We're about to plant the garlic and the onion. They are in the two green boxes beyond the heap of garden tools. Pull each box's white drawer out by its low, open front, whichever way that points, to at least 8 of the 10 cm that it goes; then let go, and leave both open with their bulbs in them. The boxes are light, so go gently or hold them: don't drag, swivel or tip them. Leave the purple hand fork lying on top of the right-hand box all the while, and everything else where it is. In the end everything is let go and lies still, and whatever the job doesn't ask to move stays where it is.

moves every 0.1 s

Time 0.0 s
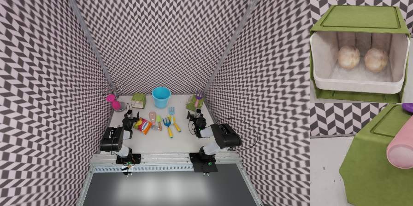C550 R595688378507513599600501493093 L445685379509513599600502491093

R497498502498502499500 L500499502499503505460
R493496504496504499500 L500498504497506509460
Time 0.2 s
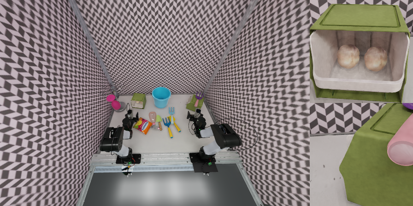C550 R594689378507515599600500493093 L446686379510515598599503490065

R489492508493506498500 L500495507496510515467
R489486512493509497500 L500489510496513519488
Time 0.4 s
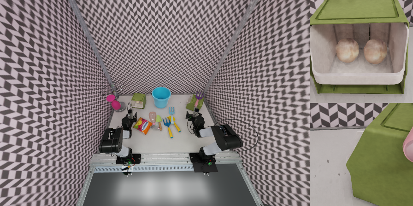C550 R592689379508518598600499492093 L445686379511518598599507487049

R492487513492511497500 L502488511496515522493
R494493511489513497500 L504493510494517524500
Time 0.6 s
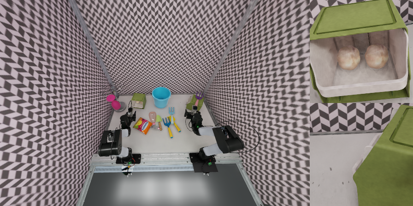C550 R589685382511519598599497490093 L445683382515519597597516482043

R495498509487513496500 L504498508492518524500
R496495509487514496500 L503499508492518524500
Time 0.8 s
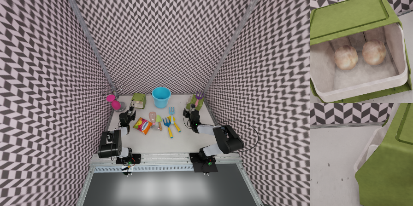C550 R586685385517526595599494485093 L445683384521526594592528472043

R496494509488514496500 L503498507492518524500
R497494509488514496500 L504498506492518524500
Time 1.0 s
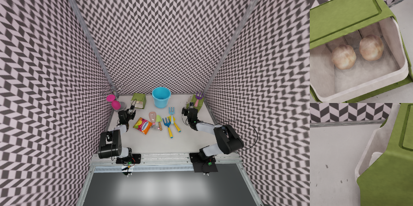C550 R584682387522530593598491480093 L445682386525532591585537464043

R497498509487513496500 L503498506492518524500
R497503509486513495500 L502499505492517524500
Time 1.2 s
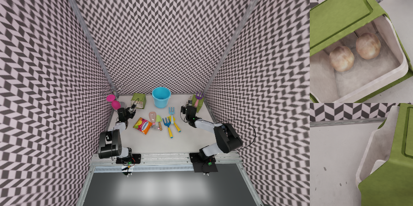C550 R583681389525533591597490477093 L446682387527537589580543458043

R497504509486513495500 L501501505492517524500
R497502509486513495500 L501505505491517524500
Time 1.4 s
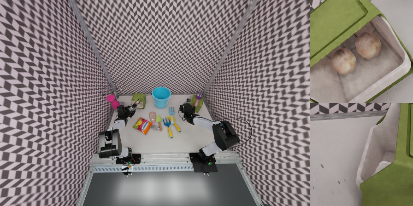C550 R581681392532539586595485472093 L446680389529544585568553449043

R498501510487513495500 L500508505490517523500
R499500510487513495500 L499507504490517523500
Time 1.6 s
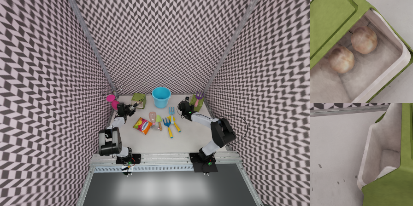C550 R579680395537543583593482468093 L446681391530550581558558442043

R499501509487513495500 L499506504491517523500
R499501509487512494500 L499506504491517523500
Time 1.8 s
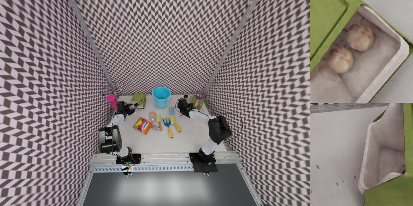C550 R578679398541547578591479465093 L445681392530556577546562436043

R500501508487512494500 L499507504491517523500
R501501508487512494500 L499508504490516524500
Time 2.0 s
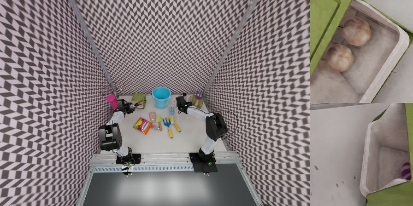C550 R577679401545550574589476462093 L445682394529562573535564431043

R502501508486512494500 L499508503490516524500
R502501507486512494500 L499508502490516524500
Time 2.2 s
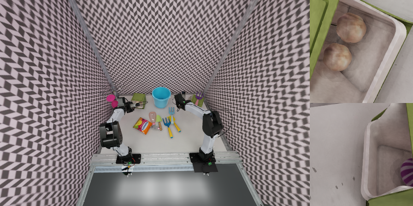C550 R576679404548553570587474459093 L445682395528567569525565428043

R503502501489509494500 L499507499492512517500
R505503498490508494500 L498507498493510516500
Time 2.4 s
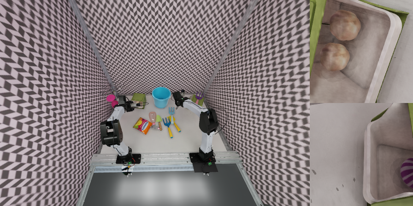C550 R576678407552555565585471457093 L444683396525571565513564425043

R505504497490508493500 L498506498493510514500
R503500502492507494500 L499504501494510514500
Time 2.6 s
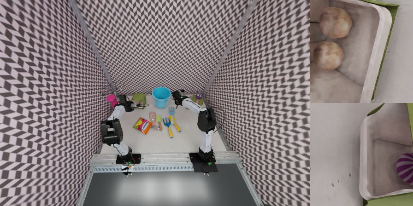C550 R576679408555558560583467456093 L444684396523576561504562422043

R503500501493506494500 L499502502495508511500
R505500498493506494500 L499502500495507510500
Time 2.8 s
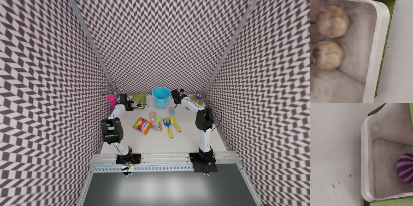C550 R575679409557559558582465455093 L444685396521578559498561421043

R505499499493506494500 L500502500495507510500
R504499501494506494500 L500502502495507511500
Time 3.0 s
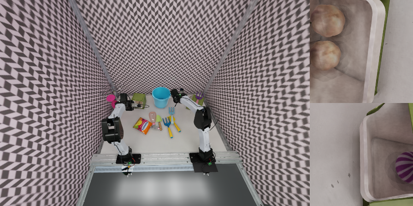C550 R575679410558560555581464454093 L444685397519580558492560420043

R505500500494506494500 L500502501495507509500
R506500496495504495500 L500502499496505506500
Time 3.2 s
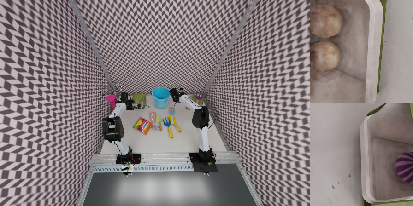C550 R575679411559561553580463453093 L444686397517581556487558420043

R507500494496503495500 L499501498497503504500
R507499493497503495500 L500500498498502502500
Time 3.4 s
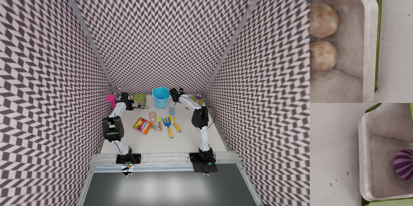C550 R575679410560561552580461454093 L443686397516582555485557419043

R506498496498502496500
R505498497499502496500 L502499499
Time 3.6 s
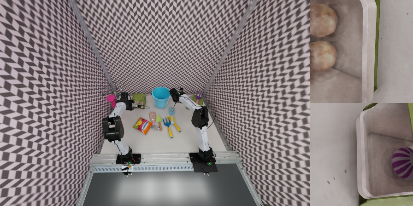C550 R575679410560561551579460454093 L443686397516582555485557419043

R505498498500502496500 L502499499
R504498499500502496500
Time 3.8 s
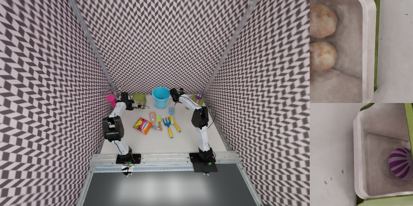C550 R576679410562560550578459453093 L443686397516582554484556419043

R503499500500501497500
hold
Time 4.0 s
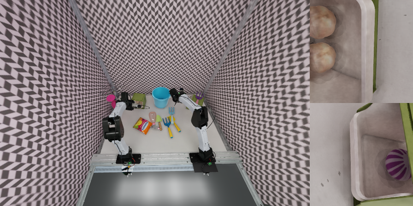C550 R576679410563560550577458452093 L444686397516583554484556419043

hold
hold
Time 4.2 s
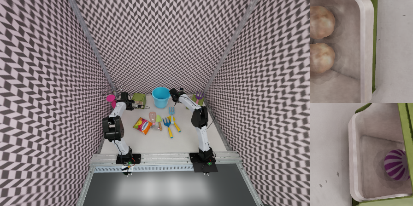C550 R576678410563559550577458452093 L444686397516583554484556419043

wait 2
R505503513502500501500 L501505504
R510504527505499501500 L502511506500499501500
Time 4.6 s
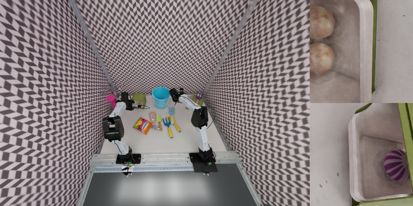C550 R576679411563559550577458452093 L444687397516583553484555418043

R513509539507499502500 L503516509
R517511546509499502500 L503518511
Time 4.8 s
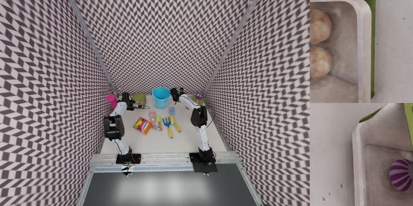C550 R578681414564558551577458451093 L444688398516583553483555418043

R516512548510499503500 L501519511501497501500
R509507538509498503500 L500515508501497501500
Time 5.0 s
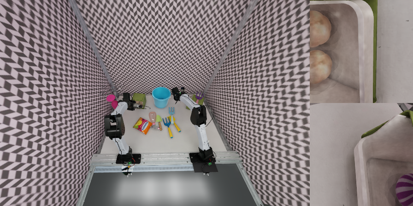C550 R583684422565556552576460449093 L445691400515583553482555419043

R507508537509497504500 L500517507501497501500
R508510538508497505500 L501519508501497501500
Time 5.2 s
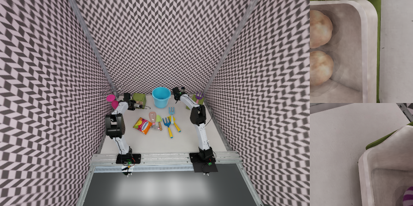C550 R584686426564554554576461448093 L445692401514583554482556419043

R510515543509498507500 L501524509500497500500
R509513536507498506500 L501522506499497500500
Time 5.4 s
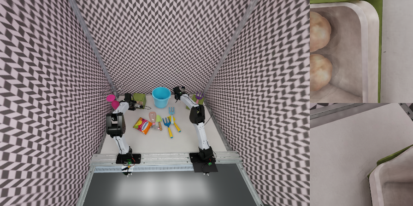C550 R587689431564554555576465446093 L446696403513583554482556419043

R511519531504498506500 L500521507500496500500
R511522529503498505500 L501521508500496500500
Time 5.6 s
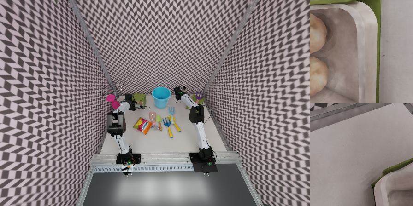C550 R589692434564554555576465445093 L446697404513583554482555419043

R510522530503498506500 L501522509500497500500
R512529523501498505500 L501525510
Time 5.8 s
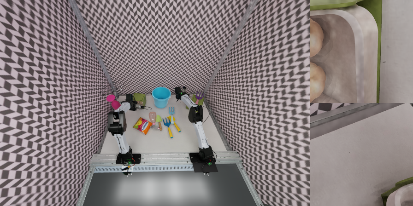C550 R591697439563554555576467445093 L446701406512584554482555418043

R514534516499498505500 L501524512
R512531507499498505500 L501520513501497500500
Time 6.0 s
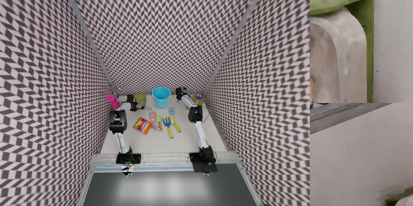C550 R594702440563556554576467444093 L447706407512584552482554417043

R509528503500498505500 L501515514502497500500
R504523500500498504500 L500508513503497500500
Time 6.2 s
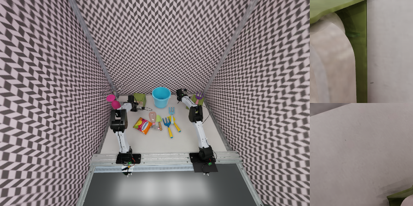C550 R597708439564558551576465445093 L447709408511585552482553417043

R500509502503497504500 L500502512504497499500
R496499506505498505500 L499500507503498499488
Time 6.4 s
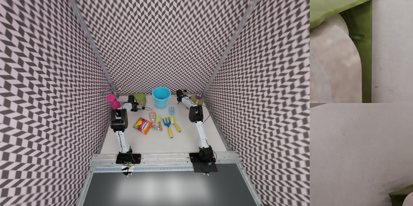C550 R597709439564557552576465445093 L447710409511584553482554418040

R494500507504498506500 L498499503503498499488
R492500508503498505500 L498499498502498499487
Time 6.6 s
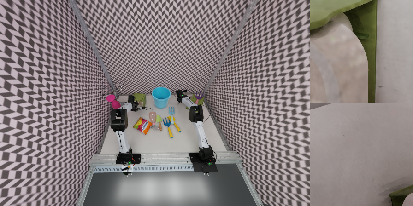C550 R597709439564557552576465445093 L447710410511584554482555418030

R490500509503498505500 L497499494501498499493
R489500510506499510500 L497500488
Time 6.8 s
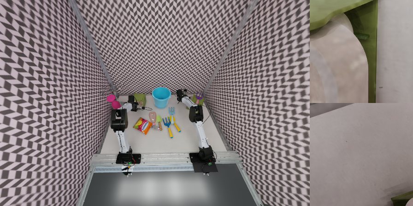C550 R596708440563556553576467444093 L447710409511584554482555418025

R490499509509500514500 L496499485
R488496510513502518500 L496496482
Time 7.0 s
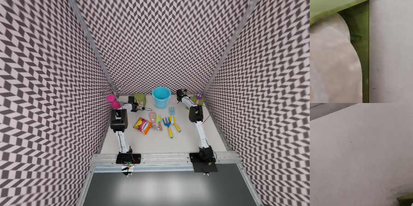C550 R596708440562557554577472442093 L447711408511583554482555418025

R486493511516502521500 L496495479
R484490513518503524500 L496495477
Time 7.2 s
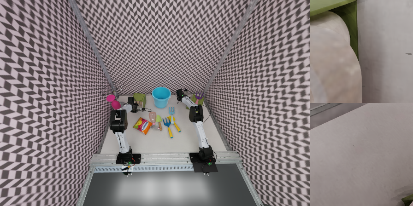C550 R595707441560557556576480439093 L447711406511584554482555418025

R482489514519503526500 L495494477
R481489514519503527500 L495494476
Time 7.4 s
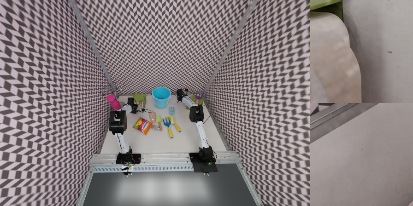C550 R594706442558557558576488436093 L447711403511584554482555418025

R482488514519503528500 L494494477
R482488514518504528500 L494494477
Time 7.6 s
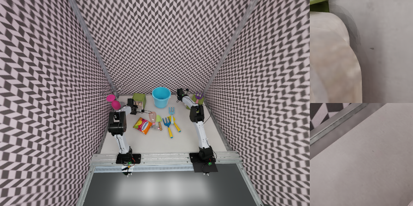C550 R592704444553558562574504433093 L447711399511584553483554418025

R482488514517504529500 L494493478
R482487514516504529500 L494493478
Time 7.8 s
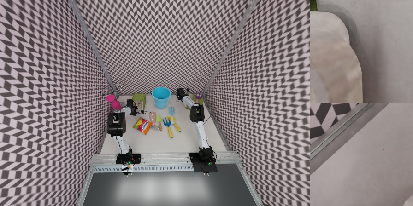C550 R590704445549559564570516431093 L446711396510584553483554417025

R482486515516504529500 L494493478
R481484516515504528500 L494493479
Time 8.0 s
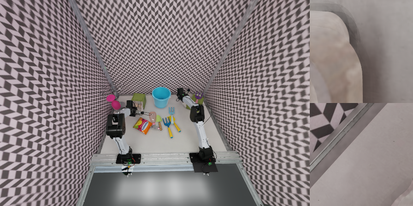C550 R588704446544561566565528430093 L446710393510584553483554417025

R480483516514504527500 L494494479
R480484517513504524500 L495494480
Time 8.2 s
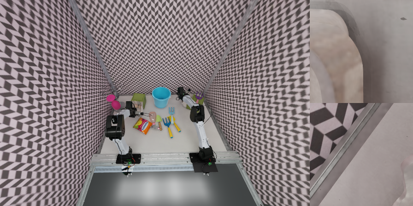C550 R586700448540561568559540430093 L445710390510584553483554417025

R481490515511503521500 L496494482
R484498512507502517500 L497494486
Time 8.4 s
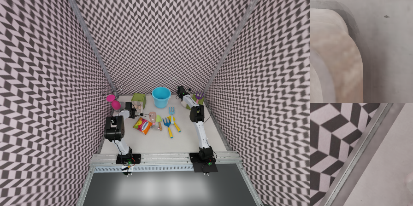C550 R585698450538560570553549430093 L445710388510584553483554417025

R486502509505501514500 L497495489
R486502509505500512500 L497495489
